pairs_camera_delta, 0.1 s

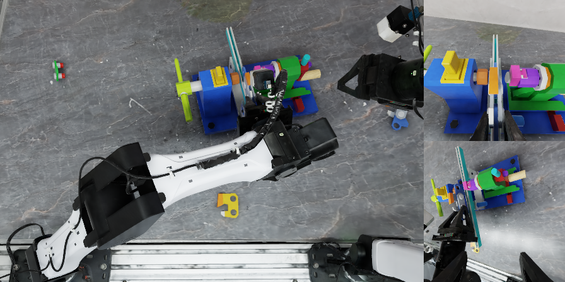R 251 -91 630, -41 -2 91, 90 13 41, 60. L 85 -82 755, -20 -65 74, 98 -21 8, 18. Camera 815, 1 -32 -95

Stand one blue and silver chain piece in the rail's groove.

R: rotation rx=-0.1 ry=+0.0 rz=+0.0 grip=+1 | L: position x=+1 y=+0 z=+2 rotation rx=-0.5 ry=+0.2 rz=+0.0 grip=-18
